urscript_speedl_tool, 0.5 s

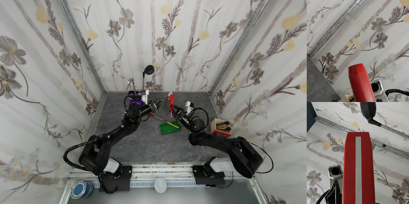R 126 578 431, -67 -34 67, 1 89 45, 27. L 53 550 458, 85 -17 50, 27 -68 -68, 34. Camera 897, 1 78 63, 100 -1 0

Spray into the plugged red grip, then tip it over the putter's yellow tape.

speedl(in_tool([0.051, 0.128, -0.021, -0.29, -0.16, 0.29]), a=5) # right
rq_move(255) # right
speedl(in_tool([-0.005, -0.092, 0.063, 0.07, -0.22, 0.37]), a=5) # left
rq_move(62) # left
